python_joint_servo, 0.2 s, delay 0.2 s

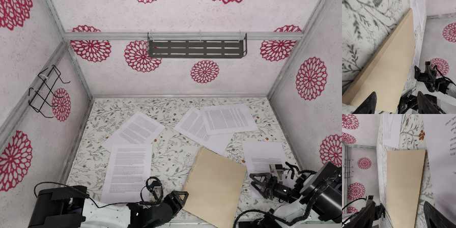R joints -52 91 26 -57 -65 -41, 185 -293 58, 57 73 -36, -12 -36 -93, 71. L joints -84 71 10 29 -29 -103, 108 18 69, 56 -70 -45, 22 -39 89, 58. Camera -131 70 883, 64 -1 -77, -1 -100 0
right.servo_j([-0.912, 1.590, 0.452, -0.989, -1.137, -0.718])
right.gripper.move(0.071)
left.servo_j([-1.473, 1.235, 0.181, 0.513, -0.505, -1.791])
left.gripper.move(0.058)

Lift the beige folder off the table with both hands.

right.servo_j([-0.945, 1.653, 0.465, -1.139, -1.102, -0.816])
right.gripper.move(0.070)
left.servo_j([-1.553, 1.352, 0.111, 0.717, -0.640, -1.900])
left.gripper.move(0.059)
